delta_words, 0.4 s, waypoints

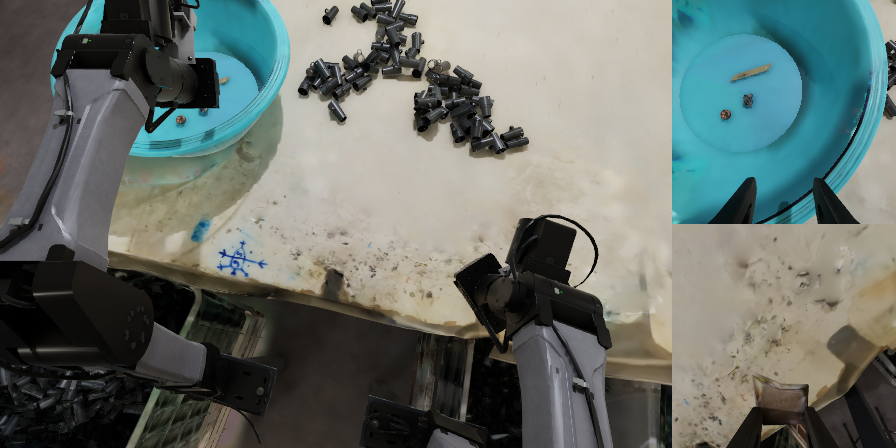R 235 607 95, 6 97 24, 54 17 -83, 31. L -223 484 406, 0 82 58, 100 0 0, 42. Camera 700, 0 94 33, 100 0 0

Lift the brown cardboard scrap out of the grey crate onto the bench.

R left 126 down 25 away 76 tipnear 4 ccw 16 tipright 2 close 5 L right 0 open 1
